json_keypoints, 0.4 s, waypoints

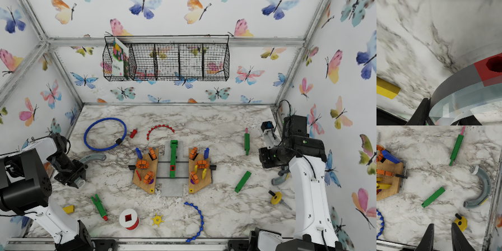R 255 -334 233, 42 8 -90, 18 -98 0, 25. L 244 400 46, -14 -13 -98, 87 -49 -6, 36. Camera -122 -60 883, 63 0 -78, 0 -100 0
{"right": {"points": [205.1, -343.0, 341.3, 251.3, -311.6, 232.7, 259.6, -355.9, 232.8]}, "left": {"points": [260.6, 415.5, 163.4, 268.6, 386.1, 44.0, 219.6, 413.8, 47.2]}}

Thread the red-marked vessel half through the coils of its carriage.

{"right": {"points": [205.0, -342.9, 341.3, 251.3, -311.1, 232.8, 259.8, -356.2, 232.9]}, "left": {"points": [275.3, 405.6, 171.0, 260.5, 389.6, 52.6, 248.3, 405.4, 53.7]}}
